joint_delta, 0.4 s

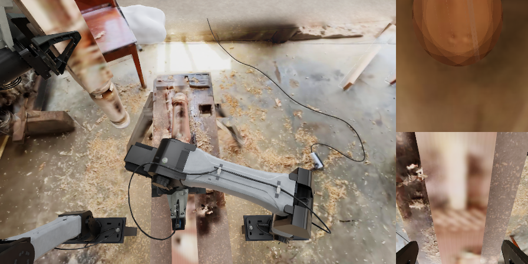R joints 71 105 102 -88 1 -112, 108 4 106, 1 -1 -100, -5 100 -1, 92. L joints 3 73 96 -23 47 0, 338 203 445, 72 -70 -1, -70 -72 1, 64. Camera -14 -44 728, 43 -1 -90, -1 -100 0

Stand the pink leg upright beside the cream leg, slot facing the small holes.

R504497488505498501501 L500500500500500500486
